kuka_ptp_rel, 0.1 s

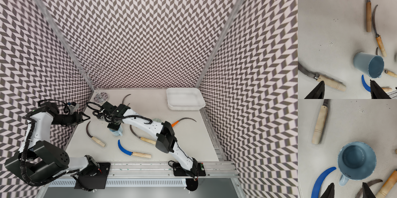R joints 63 132 134 -65 -6 -15, 235 190 171, 9 44 -89, 98 -19 1, 35. L joints 37 81 72 -74 34 22, 266 387 197, 42 -38 -82, 12 -87 47, 62. Camera -42 -58 798, 63 1 -78, 0 -100 -1

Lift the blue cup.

R: PTP_REL {A1 0.01, A2 0.18, A3 0.07, A4 0.11, A5 0.01, A6 -0.03}
R: GRIP(35.7)
L: PTP_REL {A1 0.24, A2 -0.31, A3 -0.35, A4 0.31, A5 0.22, A6 -0.20}
L: GRIP(62.4)
